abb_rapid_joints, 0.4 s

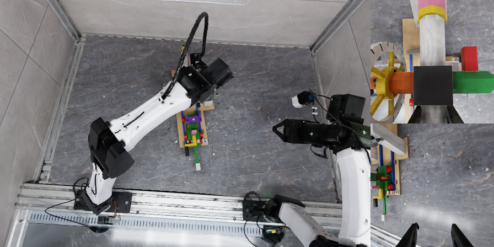R joints -12 68 64 -67 -25 -11, 254 -287 197, 38 35 -86, 13 -94 -33, 44. L joints -47 122 119 -67 -21 -52, 384 -9 177, 49 1 -87, 15 -99 7, 26. Camera 23 20 829, 34 1 -94, 6 -100 1
T_ROB_R: MoveAbsJ [-11.8,67.6,63.8,-66.7,-24.9,-11.3], vmax, fine, tool0;
T_ROB_R: g_MoveTo 43.6;
T_ROB_L: MoveAbsJ [-46.6,121.9,118.5,-66.5,-21.3,-52.4], vmax, fine, tool0;
T_ROB_L: g_MoveTo 25.9;

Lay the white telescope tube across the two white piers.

T_ROB_R: g_MoveTo 44.1;
T_ROB_L: MoveAbsJ [-46.4,121.7,116.7,-68.7,-24.1,-52.7], vmax, fine, tool0;
T_ROB_L: g_MoveTo 15.2;
